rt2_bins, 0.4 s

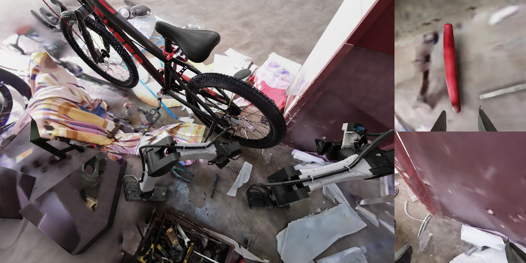R 185 -478 309, 83 -4 -56, -4 -100 1, 92. L 193 -56 46, 30 -9 -95, -71 -69 -16, 31. Camera -156 38 916, 51 3 -86, 6 -100 0

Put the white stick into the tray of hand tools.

0 128 128 128 128 128 128 0 118 117 132 137 136 69 168
